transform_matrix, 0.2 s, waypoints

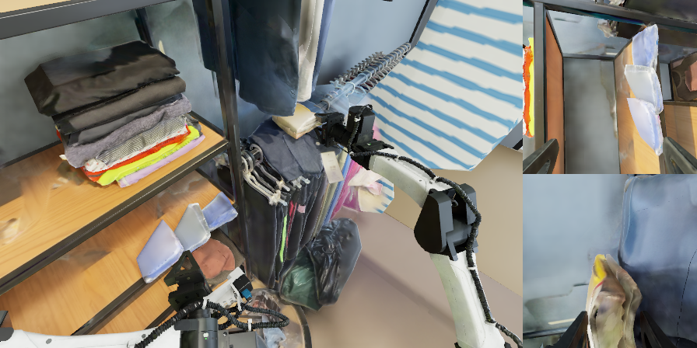R 681 -158 220, 86 45 -22, -19 -11 -98, 49. L 190 194 192, 94 21 -29, -25 -18 -95, 94. Camera -4 51 727, 66 -1 -75, -2 -100 0
right matrix: 0.465 -0.192 0.864 0.681 -0.885 -0.110 0.452 -0.158 0.008 -0.975 -0.222 0.220; gripper: 0.049
left matrix: 0.249 -0.250 0.936 0.190 -0.961 -0.183 0.207 0.194 0.120 -0.951 -0.286 0.192; gripper: 0.094

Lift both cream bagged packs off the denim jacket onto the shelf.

right matrix: 0.451 -0.218 0.865 0.669 -0.892 -0.121 0.435 -0.177 0.010 -0.969 -0.249 0.223; gripper: 0.048
left matrix: 0.248 -0.251 0.936 0.190 -0.961 -0.183 0.206 0.194 0.120 -0.951 -0.287 0.192
